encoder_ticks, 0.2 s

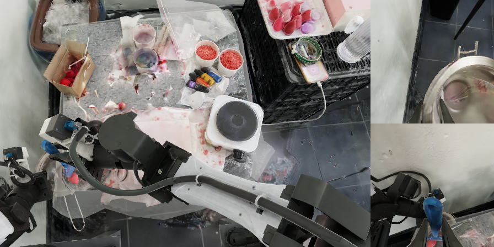R joints 54 101 51 32 -25 4, 230 208 176, 16 95 -26, 96 -22 -19, 16. L joints 40 99 10 29 19 26, 221 346 -51, 58 6 -82, 14 -99 2, 18. Camera 118 1 682, 28 -8 -96, -10 -99 5
2658,3195,2626,2416,1761,2088,16,2502,3170,2159,2381,2267,2349,18

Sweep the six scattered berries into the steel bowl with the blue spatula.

2672,3237,2678,2395,1769,2078,0,2502,3170,2159,2381,2267,2349,1
